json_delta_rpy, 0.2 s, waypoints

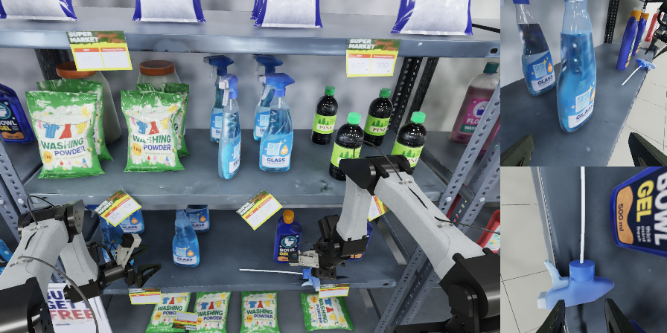R 410 -239 66, 39 17 -90, 92 -15 37, 38. L 447 276 122, 53 -83 -19, -84 -54 3, 90. Camera -200 58 873, 83 -10 -55, -10 -99 3

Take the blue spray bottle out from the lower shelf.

{"right": {"position": {"x": 2.3, "y": 9.5, "z": -7.8}, "rotation": {"roll": 0.7, "pitch": 1.9, "yaw": -0.1}, "grip": 0.44}, "left": {"position": {"x": 17.5, "y": -14.3, "z": -4.9}, "rotation": {"roll": 0.7, "pitch": 0.6, "yaw": 0.6}, "grip": 0.99}}
